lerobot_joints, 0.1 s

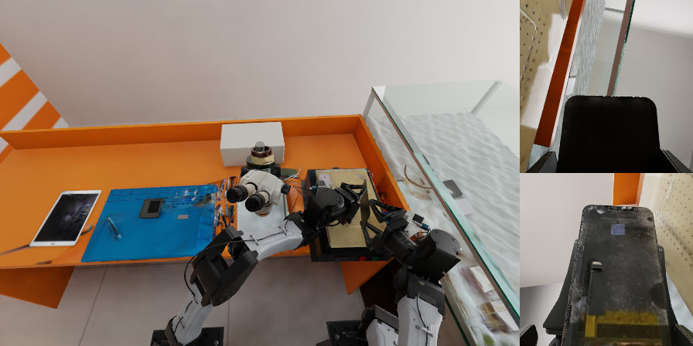R joints -34 38 26 -4 -54 80, 266 -275 241, 92 36 -16, -17 -1 -99, 92. L joints -56 123 88 27 6 -99, 339 -280 218, 46 -88 -14, 22 -4 97, 71. Camera -53 30 841, 63 -1 -78, -4 -100 -2
{"right_j1.pos": -34.2, "right_j2.pos": 38.0, "right_j3.pos": 25.8, "right_j4.pos": -3.9, "right_j5.pos": -54.2, "right_j6.pos": 79.7, "right_grip.pos": 100, "left_j1.pos": -56.3, "left_j2.pos": 122.6, "left_j3.pos": 87.9, "left_j4.pos": 26.6, "left_j5.pos": 5.9, "left_j6.pos": -99.4, "left_grip.pos": 77}

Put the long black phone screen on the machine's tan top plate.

{"right_j1.pos": -32.2, "right_j2.pos": 39.0, "right_j3.pos": 24.5, "right_j4.pos": -2.0, "right_j5.pos": -50.4, "right_j6.pos": 82.1, "right_grip.pos": 94, "left_j1.pos": -56.3, "left_j2.pos": 122.6, "left_j3.pos": 87.9, "left_j4.pos": 26.6, "left_j5.pos": 5.9, "left_j6.pos": -99.4, "left_grip.pos": 71}
